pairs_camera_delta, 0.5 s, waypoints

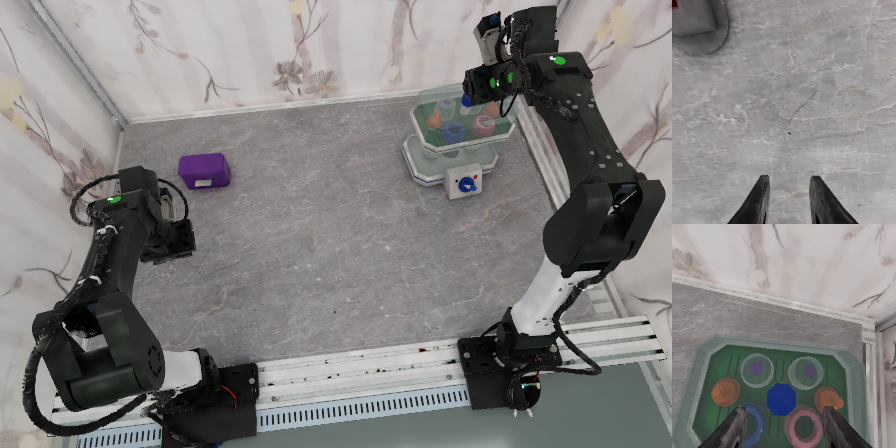R 296 -292 822, -13 -28 95, 95 -32 4, 53. L -328 59 843, -2 32 95, 97 -24 10, 28. Camera 872, -2 -46 -89

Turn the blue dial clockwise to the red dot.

R: position x=+23 y=+85 z=-46 rotation rx=+14.1 ry=+11.4 rz=-30.9 grip=+1 | L: position x=+0 y=+0 z=+0 rotation rx=+0.1 ry=+0.0 rz=+0.0
